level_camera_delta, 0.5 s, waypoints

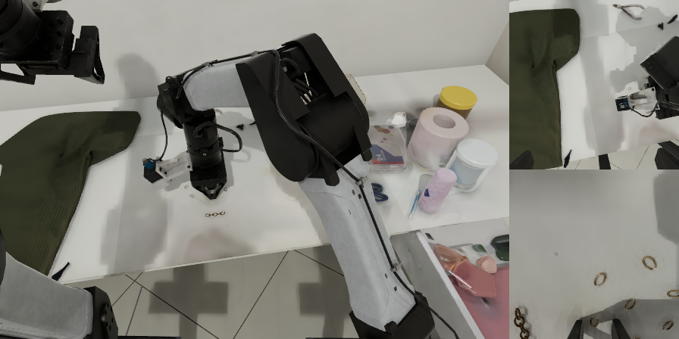R -91 547 452, 2 100 0, -17 0 99, 23. L -260 255 412, 1 88 48, 100 0 -2, 94. Camera 560, 0 73 68, 100 1 0

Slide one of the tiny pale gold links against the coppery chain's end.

R499504498499500501480 L500500500500500500501
